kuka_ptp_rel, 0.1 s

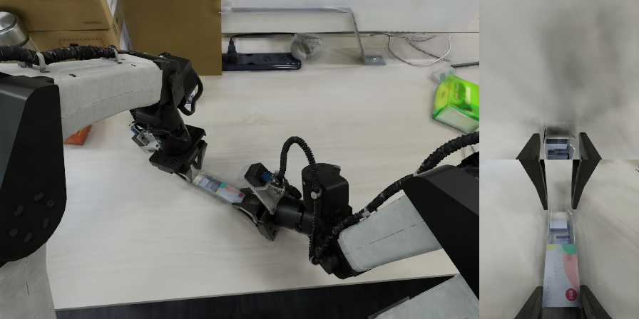R joints 16 98 12 52 -35 -20, 269 -51 17, 49 74 -46, 83 -56 -1, 31. L joints -22 120 87 -60 15 -80, 335 49 23, -14 -22 -96, 85 -53 0, 33. Camera 44 1 543, 52 -9 -85, -9 -99 5

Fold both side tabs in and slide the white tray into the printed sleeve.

R: GRIP(28.0)
L: GRIP(26.8)
